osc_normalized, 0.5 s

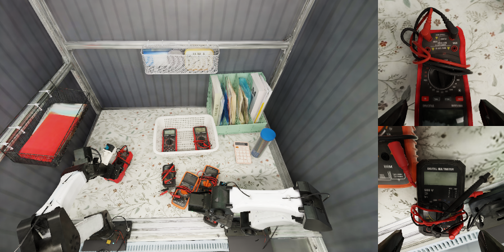R 43 -158 77, 9 -5 -100, -42 -91 1, 87. L 269 324 80, 52 -21 -83, -35 -94 2, 85. Camera -119 -49 873, 63 -1 -78, -3 -100 0

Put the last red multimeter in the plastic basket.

[0.000, 0.000, 0.000, 0.000, 0.000, 0.000, -1.00, 0.020, -0.008, -0.096, 0.000, -0.009, 0.016, -1.00]
